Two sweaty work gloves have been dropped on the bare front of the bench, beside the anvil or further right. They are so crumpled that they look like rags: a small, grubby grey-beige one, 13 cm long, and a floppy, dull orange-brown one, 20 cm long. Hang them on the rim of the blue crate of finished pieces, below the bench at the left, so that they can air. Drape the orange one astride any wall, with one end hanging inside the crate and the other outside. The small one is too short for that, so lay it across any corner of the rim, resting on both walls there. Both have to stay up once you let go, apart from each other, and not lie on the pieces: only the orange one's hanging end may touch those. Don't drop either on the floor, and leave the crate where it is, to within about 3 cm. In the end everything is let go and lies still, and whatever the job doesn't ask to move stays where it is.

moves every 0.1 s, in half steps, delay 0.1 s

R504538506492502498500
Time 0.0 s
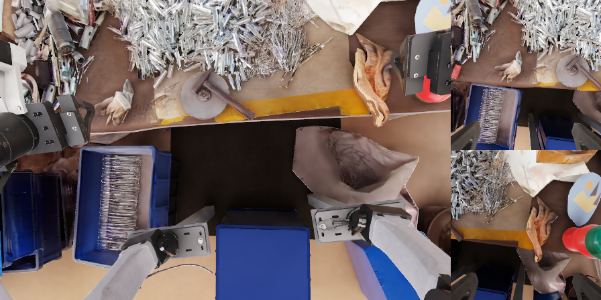C581 R559600290492588546599501515092 L422600274497589546600499509092

R509574512484502497500
R515620517474504495500
R521640527472506495500
R526652535472508493500
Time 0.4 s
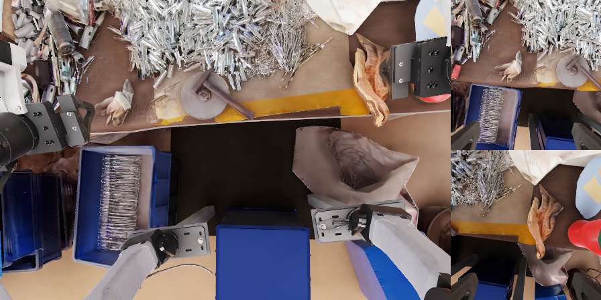C581 R559616290492594533599503514092 L422600274497589546600499509092

R528654539472508491500
R528640539478508491500
R528628537480508491500
R526608531484508491500
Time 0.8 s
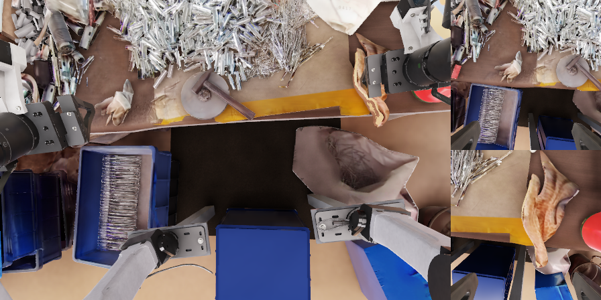C581 R562642295495599515599503512092 L422600274497589546600499509092

R523592525486508493500
R519558515490506493500
R514530507494506494500
R510510499498506496500
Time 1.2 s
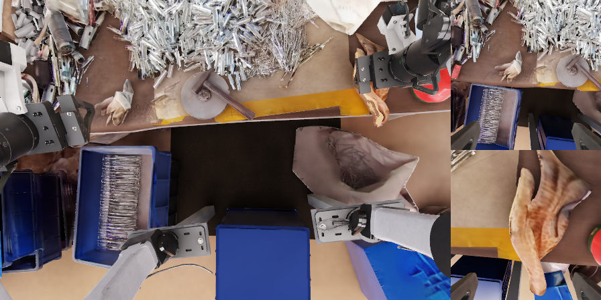C581 R564651298498599511599501510092 L422600274497589546600499509092

R508506496498504496500
R508506492496504498500
R507506490494504498500
R505506488494504498500
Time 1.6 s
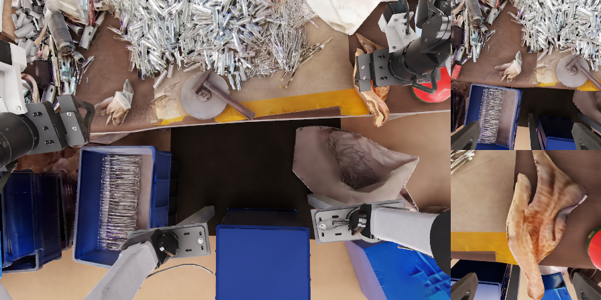C581 R565651298498599512600500509092 L422600274497589546600499509092

R503506490494502498500
R502506492
R500504494
R498504494
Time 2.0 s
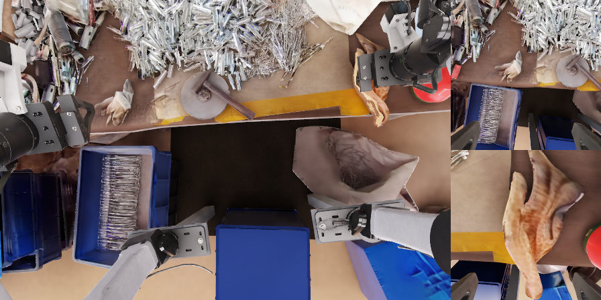C581 R565651298499599511600500509092 L422600274497589546600499509092

R498502494
R498502494
R498502494
R498502494
R498502494
R500500496
R500500496
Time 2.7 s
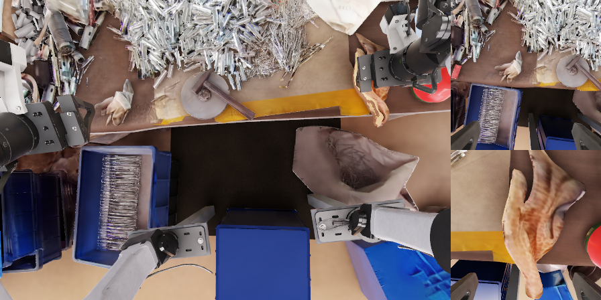C581 R565652298499599510600500508092 L422600274497589546600499509092

hold
hold
hold
R502520508494502500500
R505540516490502501500
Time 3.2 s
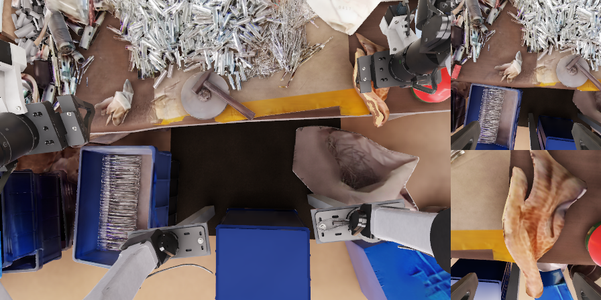C581 R565652297499600509600500508092 L422600274497589546600499509092

R505556524486502499500
R508556532488502499500
R512548539
R514544543508502496500
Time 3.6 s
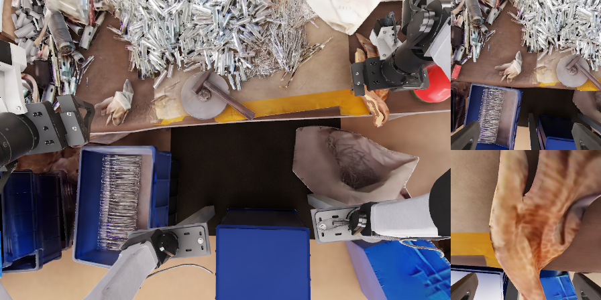C581 R565664296498600494600502508092 L422600274497589546600499509092

R520536541514502495500
R526536535514502497500
R523534527510502497500
R519532525510500497500
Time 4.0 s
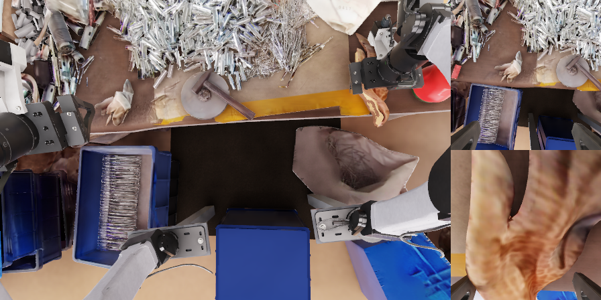C581 R568671299499600495600501505092 L422600274497589546600499509092

R511526523510498497500
R507524522510496497500
R507520522510496497500
R507516520508496498500
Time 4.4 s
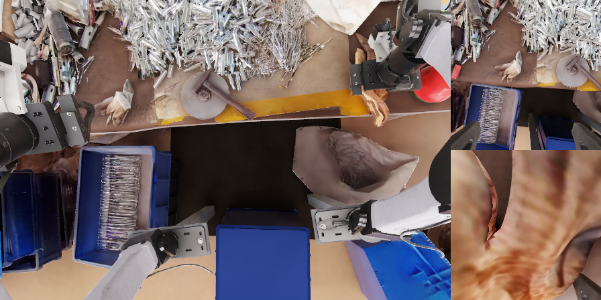C581 R568674299499600496600501506092 L422600274497589546600499509092

R507510520508498500500
R507510520508498500500
R507510520508498498500
R507510520508498498500
R507510518508498500500
R507510518508498500500
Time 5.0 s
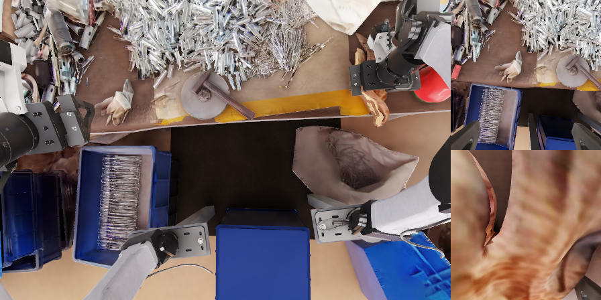C581 R568674299499600496600501506092 L422600274497589546600499509092

R507510516506498500500
R507508516506500498500
R507508516506500498500
R507508516506500498500
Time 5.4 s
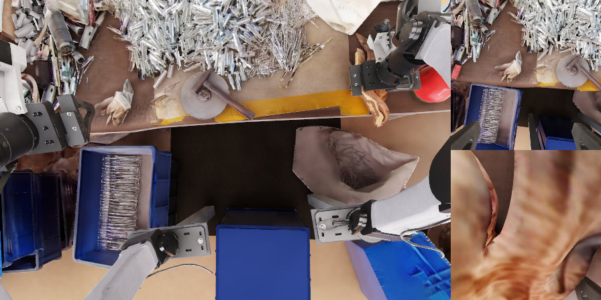C581 R568674299498600496600502507092 L422600274497589546600499509092

R503504516506500498495
R501498514506502498495
R501498514506502496494
R501498514506500496494
R503498514506502496494
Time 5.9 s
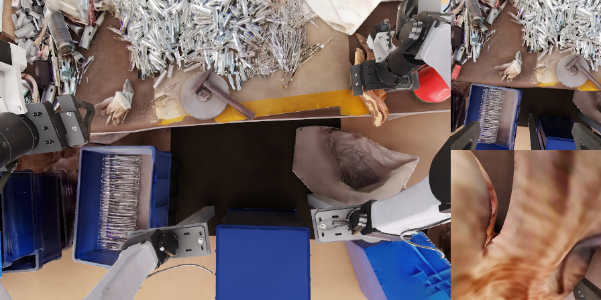C581 R568674299498600497600502507087 L422600274497589546600499509092

R505498512506502496494
R505498512506502496495
R505498512504502496495
R505498512506502496507
R505498512504502496500
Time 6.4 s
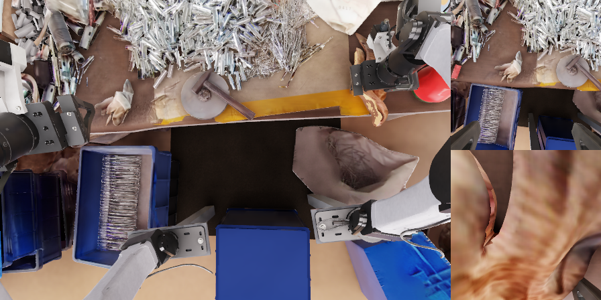C581 R568674299498600497600502507086 L422600274497589546600499509092

R499482510504506496500
R492464508504508496500
R462460504504530496500
R434456501506550496500
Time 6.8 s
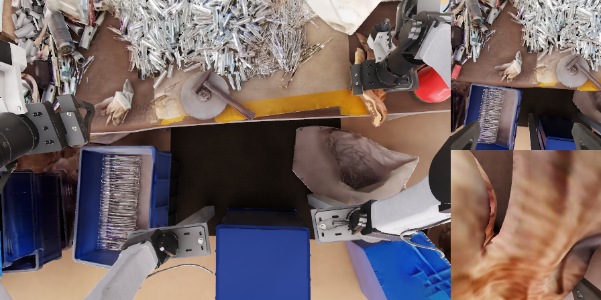C581 R566674300501600497600499500086 L422600274497589546600499509092

R408458497506568500500
R397462489506580504500
R395468479504586506500
R395474477502590508500
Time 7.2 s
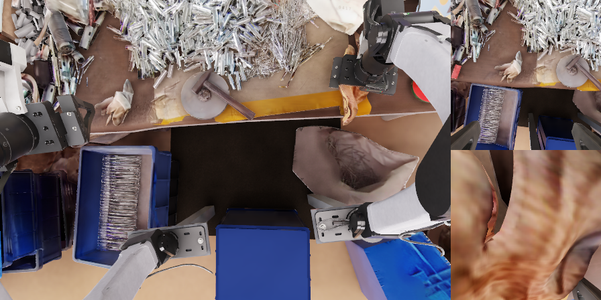C581 R551672299504600499594496467086 L422600274497589546600499509092

R409480479503582510500
R421488480503572510500
R437494483501558512500
R445496485501546512500
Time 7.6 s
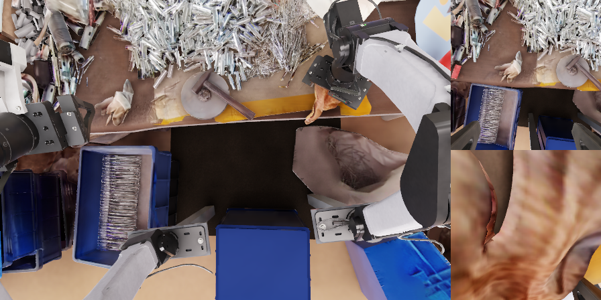C581 R541673298503600499581497441086 L422600274497589546600499509092

R453498488501536512500
R459502486499528512500
R469498488497518510500
R475496485497510510500
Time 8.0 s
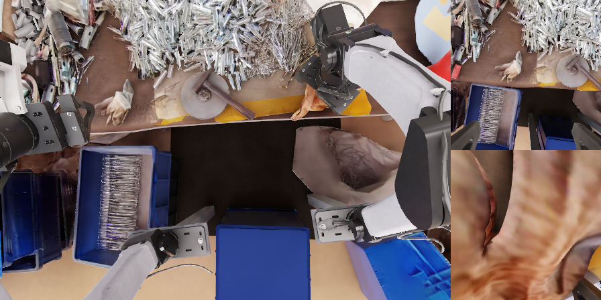C581 R538674298502600501570500429086 L422600274497589546600499509092

R479496485494504508500
R479496485494502508500
R479496485494500508500
R477496485495500510500
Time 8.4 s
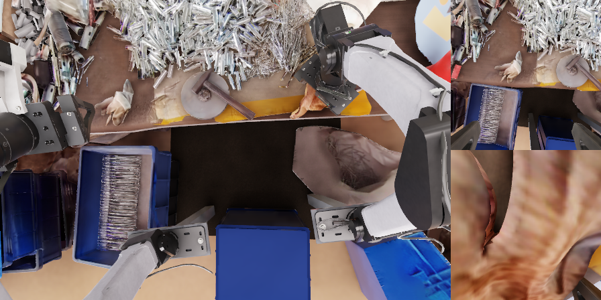C581 R538674298502600501569500428086 L422600274497589546600499509092

R477496485495498510500
R477496485495498510500
R485496489494500506514 L514506501498504500500
R492494494494500504506 L530514504496508502500
R492482494494500504500 L556526507492516502500
R493472490494500502500 L571534510488520505500
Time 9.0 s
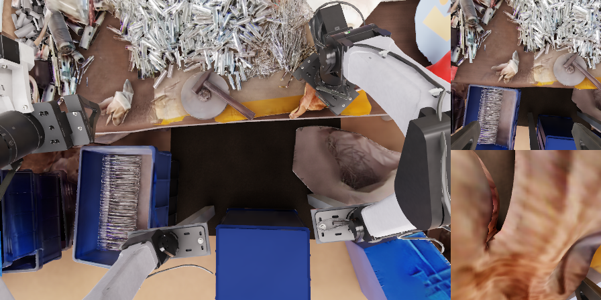C581 R537674298502600502569500428091 L427602275500590544600498503092

R492448492494500502500 L593542515486528507500
R492426492494500502500 L611552518482532509500
R497392488494494502500 L625566524479536511500
R507364478496490502500 L629572525477536511500
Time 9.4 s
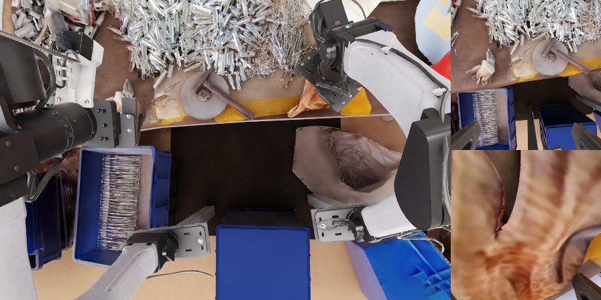C581 R537667300501600502569501427091 L450611277508594533597500477092

R536354452500474500500 L630572527479536511500
R564358427502460496500 L630570527479536511500
R595380403502444492500 L632568529483534511500
R611402392501434488500 L634562533486534509500
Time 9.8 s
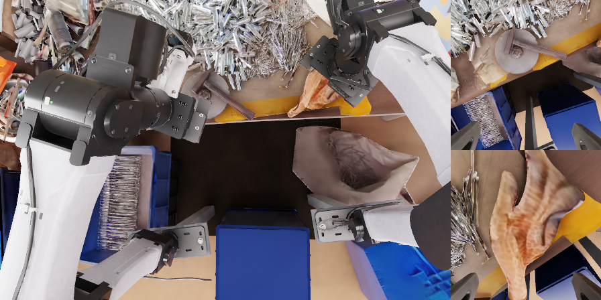C581 R545647295500599511579507439091 L473624280509598516589500454092

R616422384499426486500 L638556537492530506500
R612426386501420484500 L638556539496528504500
R607428392503418484500 L640560539500524502500
R597430395503414486500 L640562541502522500500
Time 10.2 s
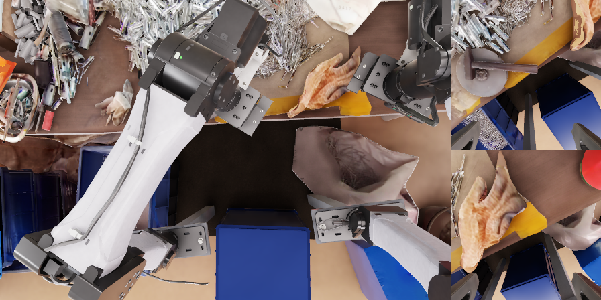C581 R565635282504598518593503464091 L497635285509599510579499439092

R577440404501420488500 L640564543504518496500
R558448413500424492500 L642564545506516496500
R521462441498440498500 L634562541506514496500
R496470464498456502500 L628558537506512496500
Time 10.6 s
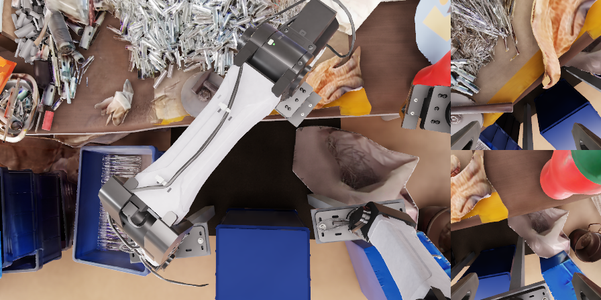C581 R578630272506598519599497485091 L517645291512599511573499431092

R481474483502470504500 L606550529506510496500
R481476487502480504500 L587544524504508498500
R483476489504486504500 L551528511
R485476489504490504500 L522516505
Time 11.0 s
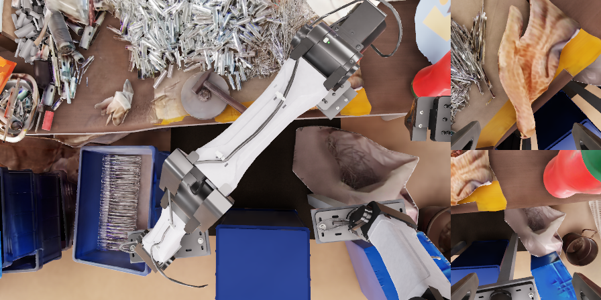C581 R577630271504598518600497496091 L534652296516598514568499427092

R488478491504494504500 L498510494
R490486493 L496506494
R494494494 L496506494
L496508494
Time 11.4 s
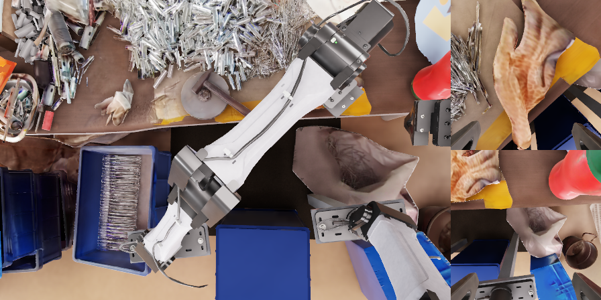C581 R576627270502598520600498500091 L534651296517597514568499427092

L494510494496500504500
L492514492496500506500
L494512492496500506500
L494508494
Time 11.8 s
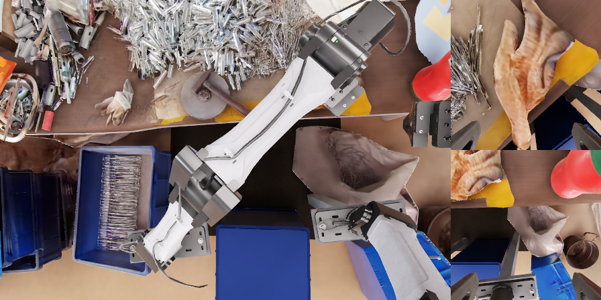C581 R575627269501598520600499500091 L534653296516598513569499427092

L496506496
hold
L500494500
L502494500
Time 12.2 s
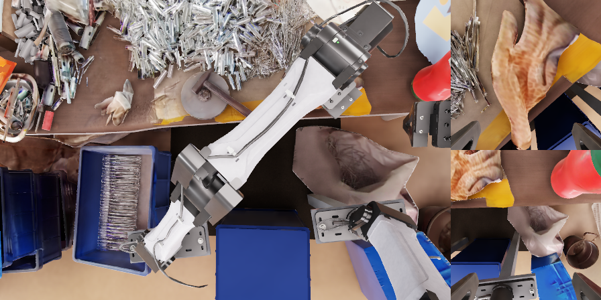C581 R575627269501598520600499500091 L534653295514598512569499427092

L502494500
L500494502
L500494502
L500494502
L500494502
L500494502
L500494502
L500494502
L500494502
L500494502
L500496502
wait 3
L501520510498502502500
L503542522494506504500
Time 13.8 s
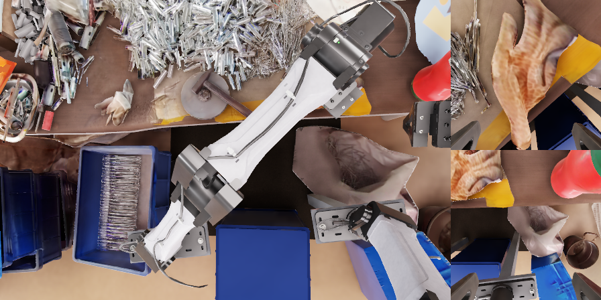C581 R575627269501598520600499500091 L535652296515598513568499427092

L507568528492506506500
L507598524489508511500
L502606508487506513500
L508594502490504509500
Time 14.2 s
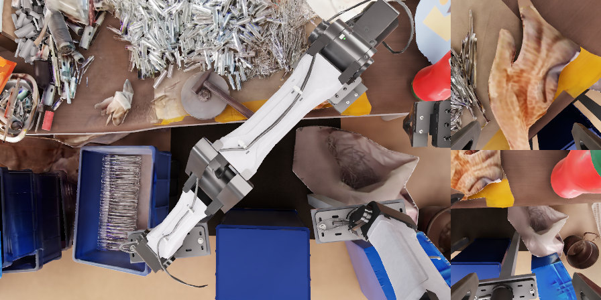C581 R575627269501598520600499500091 L538661299514598512567500426092

L512572499494504504500
L518560501
L516558505
L514558509
